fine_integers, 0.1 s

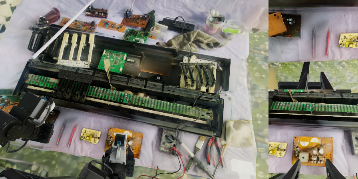R 206 -12 123, 74 9 -67, 11 -99 -2, 46. L 196 265 123, 12 1 -99, 3 -100 0, 23. Camera 136 -75 828, 39 10 -92, 24 -97 0
20629,-1246,12323,-28128,-1424,-12458,4615,19633,26514,12279,-31305,-420,-1917,2325

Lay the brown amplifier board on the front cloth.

20158,-2532,13369,-28649,-1428,-12763,4716,19608,26522,12271,-31302,-422,-1901,2354
